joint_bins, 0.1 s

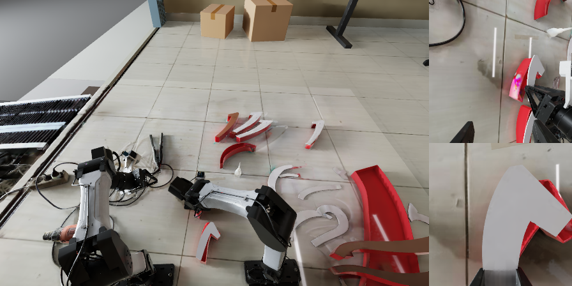R joints 56 101 70 -47 21 61, 249 36 74, 40 -4 -92, -12 -99 -2, 27. L joints 22 77 71 -74 39 12, 269 222 206, 36 -53 -77, -2 -83 56, 53. Camera -119 -8 854, 67 -3 -74, -4 -100 1

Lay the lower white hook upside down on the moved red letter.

128 128 128 128 127 127 61 128 128 128 128 128 128 145
